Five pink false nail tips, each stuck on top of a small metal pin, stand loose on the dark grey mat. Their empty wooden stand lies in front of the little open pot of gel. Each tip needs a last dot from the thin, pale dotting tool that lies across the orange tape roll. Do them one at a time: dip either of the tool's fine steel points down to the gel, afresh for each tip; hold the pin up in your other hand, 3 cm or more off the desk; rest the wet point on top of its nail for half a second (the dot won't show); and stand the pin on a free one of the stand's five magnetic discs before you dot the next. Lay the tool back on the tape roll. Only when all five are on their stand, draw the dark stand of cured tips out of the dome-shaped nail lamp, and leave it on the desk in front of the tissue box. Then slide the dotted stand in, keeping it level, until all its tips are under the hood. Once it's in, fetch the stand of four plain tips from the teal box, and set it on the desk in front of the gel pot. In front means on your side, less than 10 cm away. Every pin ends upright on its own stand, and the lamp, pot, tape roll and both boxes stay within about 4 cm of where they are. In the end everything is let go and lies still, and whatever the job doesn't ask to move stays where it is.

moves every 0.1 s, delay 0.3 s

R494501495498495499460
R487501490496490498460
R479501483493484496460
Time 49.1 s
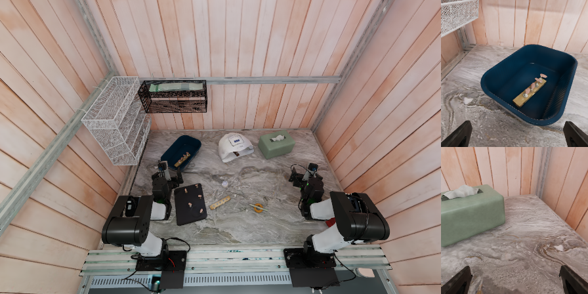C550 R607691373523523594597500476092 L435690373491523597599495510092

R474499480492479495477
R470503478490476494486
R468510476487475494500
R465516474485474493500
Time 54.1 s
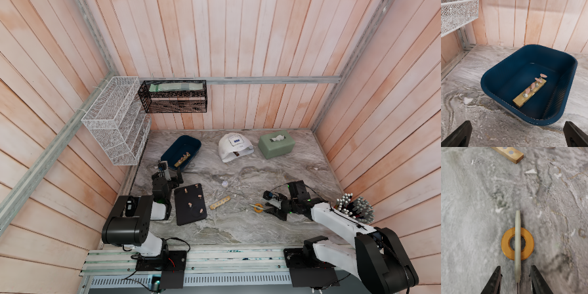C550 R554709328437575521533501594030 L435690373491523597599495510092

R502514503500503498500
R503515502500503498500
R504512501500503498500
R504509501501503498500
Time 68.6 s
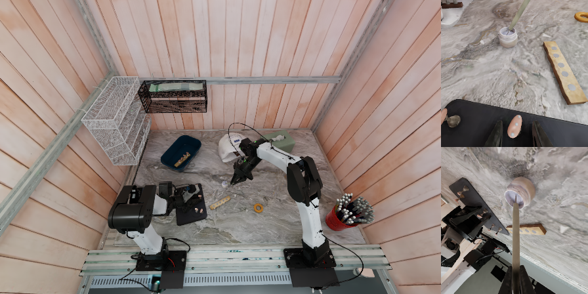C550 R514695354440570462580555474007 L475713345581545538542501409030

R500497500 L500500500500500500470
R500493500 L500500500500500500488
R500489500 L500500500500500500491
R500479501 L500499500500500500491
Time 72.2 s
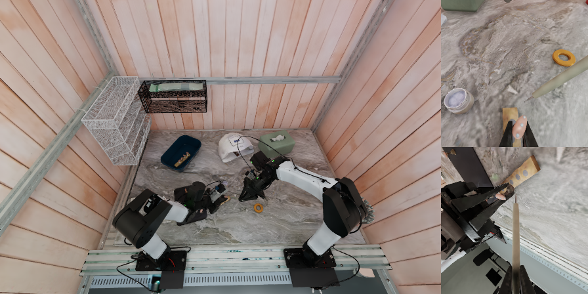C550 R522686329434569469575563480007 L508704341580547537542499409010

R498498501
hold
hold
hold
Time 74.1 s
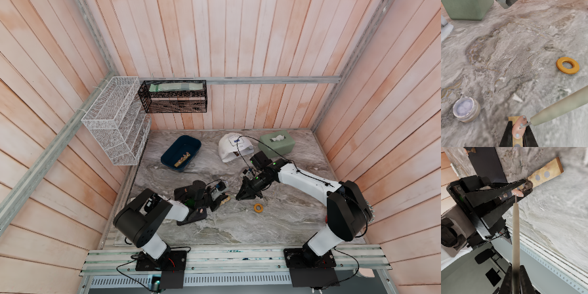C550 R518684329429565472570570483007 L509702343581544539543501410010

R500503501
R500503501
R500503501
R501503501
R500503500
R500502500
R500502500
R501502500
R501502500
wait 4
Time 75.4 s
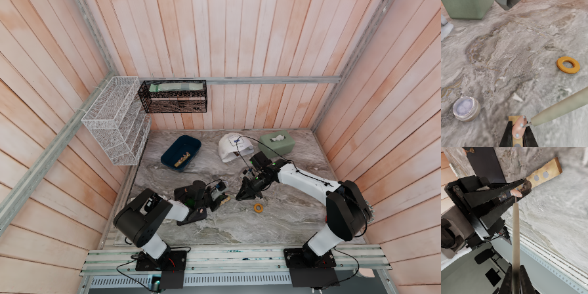C550 R518685329429565472570569483007 L508703343580545539543501410010

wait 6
R501500500
R501498500
R503492501 L500500500
R505485503499500499494 L500502500
R508483516497500497494 L501506501
R508483525496499497494 L502510502500501500491
R508485531496499498494 L502513501
R508487520496498499494 L501510501
R507487513497497500494 L501507502
R505486509497497501494 L501507501
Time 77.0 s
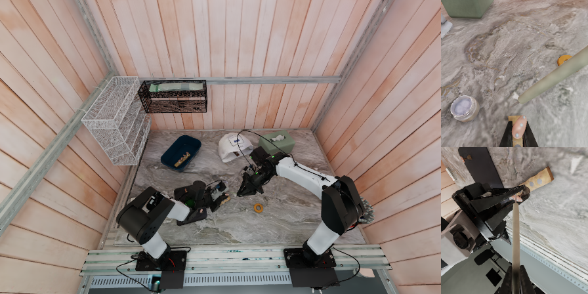C550 R520683337433568470574564480007 L509705343580545539543501410010

R503486511498498501494 L501509501
R503487510 L500509500
R502487509499499502494 L500507500
R501488505 L500508500
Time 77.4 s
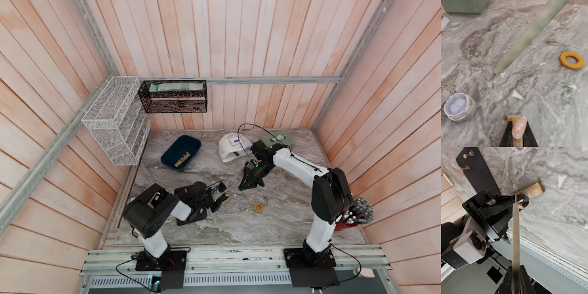C550 R522682341436569466576561479007 L509707343581545538543501410010

R500488504 L500509500
R499489502 L499510499
R498488502501500503494 L499508499
R498489503501500503494 L499506500
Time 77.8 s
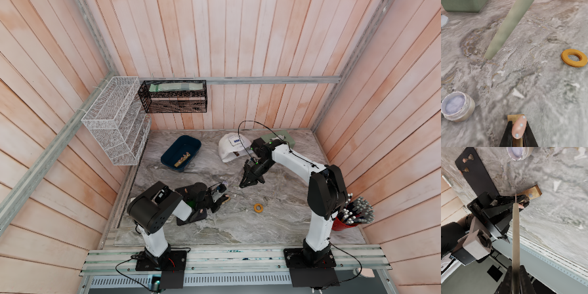C550 R523682343437569465577560479007 L509709344581544539543501410010

R498488504501500504494 L500505500
R498490503501500504494 L499505499
R498493501500500503494 L499504499
R497495499 L499504499
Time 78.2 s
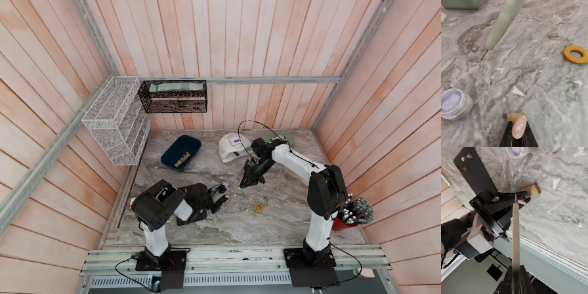C550 R523681343437569465577560479007 L509711344581544539543501410010

R497496499 L499504499
R498497499 L499504499
L499504499
L499503499
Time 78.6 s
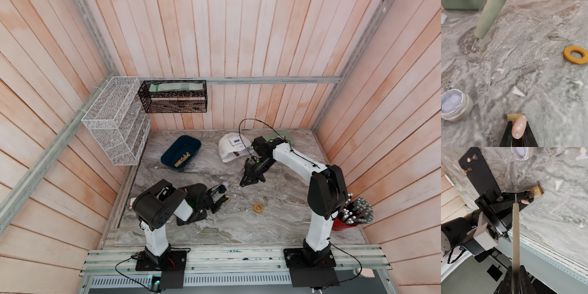C550 R523680344436568465576561479007 L509711344581544539543501410010

L499502499
hold
hold
hold
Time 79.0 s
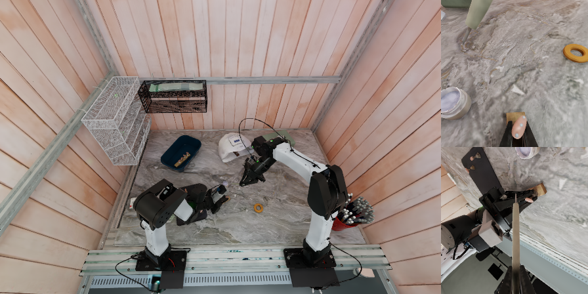C550 R523679344435567465576562479007 L509712343581545538543501410010

hold
L500500501500500500520
L500500500500500500520
L500500500500500500516
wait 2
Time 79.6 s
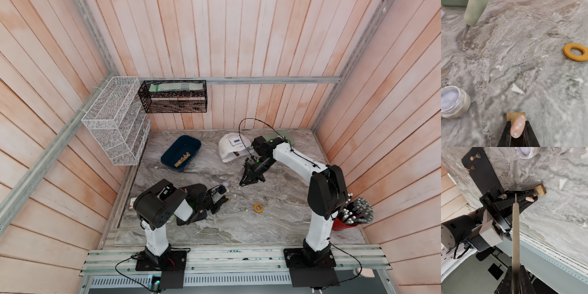C550 R523679344435567465576562479007 L509712343581545538542501409029

hold
L493496497
L485491493
R496504505499500499494 L478480489
R491508510498501498494 L472469490501501500500
R489510513498501497494 L474468490
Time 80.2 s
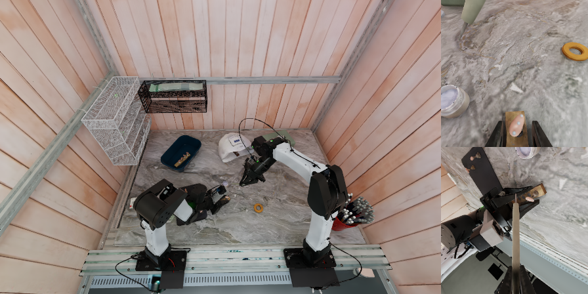C550 R523679344435567465576562479007 L508712342581545537542500409029

R483515520496501495494 L469481484498504503500
R478518523495501494494 L463497478494507506500
R477519523495500493494 L462506477492507507500
R485523513495501493494 L462510474492510507500
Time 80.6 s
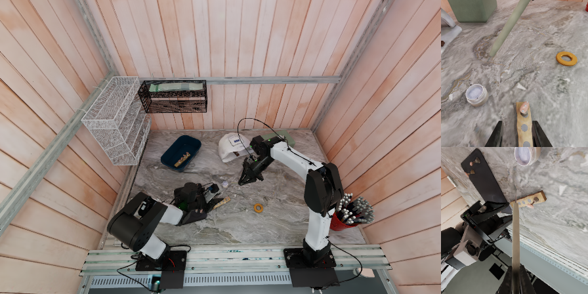C550 R521681346435567464576561477007 L501700341582540541543504410029

R493524506496501494494 L462512471492513506500
R497519501498501495494 L471510475493512505500
R498514502499501496494 L474505476495513504500
R498511501499500497494 L475500476497514503500
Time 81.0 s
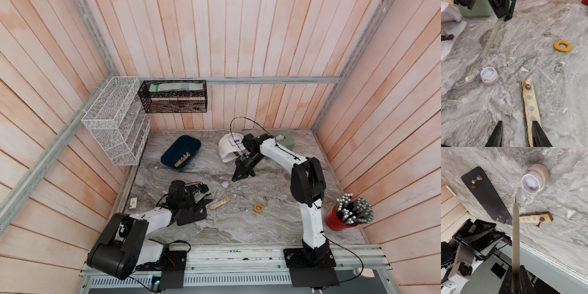C550 R515688353438568461578557475007 L486700338580547537539504408029

R499510500499500497494 L469500478497513502500
R499509499499500497494 L469502477496513502500
R499508499 L483503475495512500500
R499507499 L487502474496512499500
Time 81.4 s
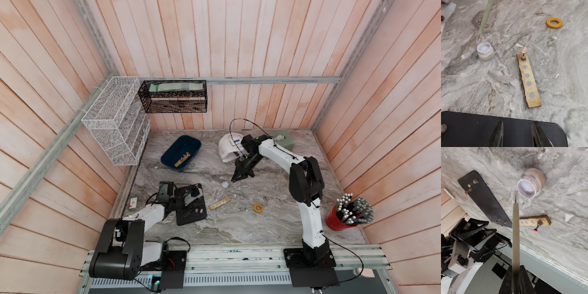C550 R515689354438568461578556474007 L477702335580552530533504406029

R499507499 L489499476496511498500
R500506500 L486498482496508498500
R500503500 L489496484497507498500
L493495484497506498500
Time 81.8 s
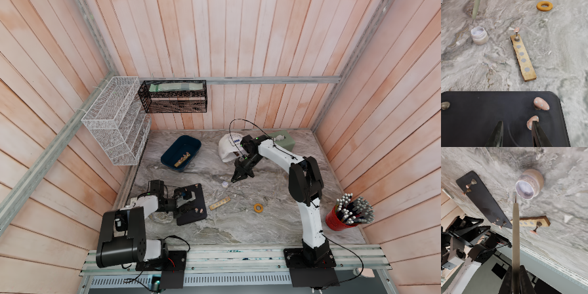C550 R514690354439569461579555474007 L468705331580555522524504403029

L494495485496505498500
L494496487495504498500
L493497488495503498500
L493497488494503499500
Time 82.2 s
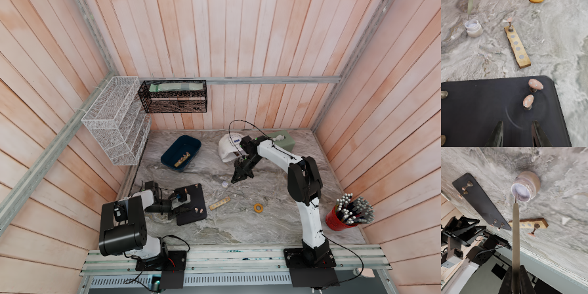C550 R514691354440570461580554474007 L464706329581556519519505402029

L493497488494503499500
L496496489494502499500
L499495489494501499500
L501495490493501499500
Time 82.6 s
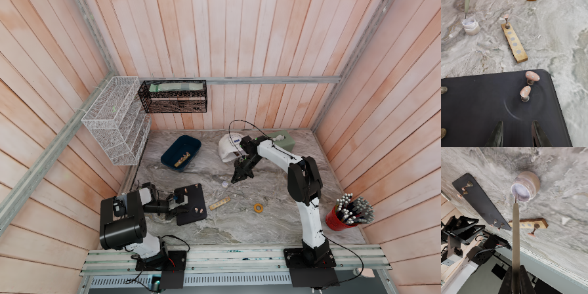C550 R515691354440570461580554474007 L462706329582555517516506401029

L501495490493500499500
L501494491493500498500
L502494491493500498500
L501495492494500498500
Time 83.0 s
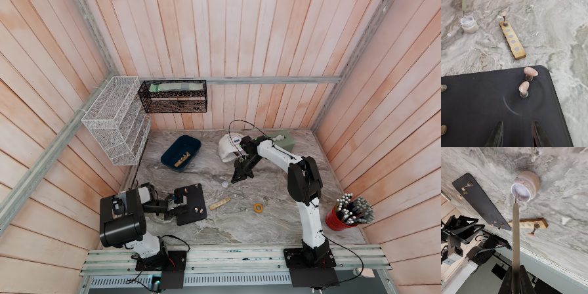C550 R514691354440570461580554474007 L461706328581556516514507401029

L501496493495500499500
L501497494496499499500
L501498496497500499500
L501498498
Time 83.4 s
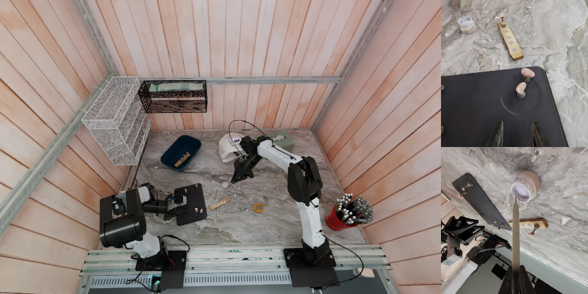C550 R514691354440570460580554474007 L461706327582556514514504401029

hold
hold
hold
hold
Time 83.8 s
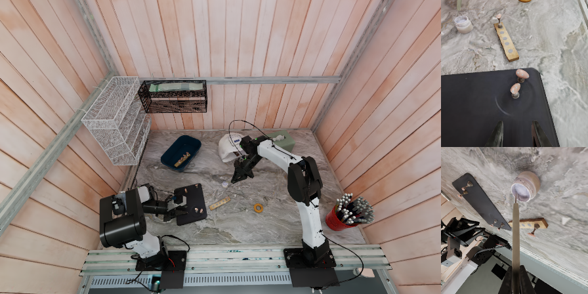C550 R514691354440570460580554474007 L461705326582555512514500401029

R500504500 L507506503
R500508499 L514512505
R501508499 L513512504
R500508500 L515513504
R499506501 L513512506501497499500
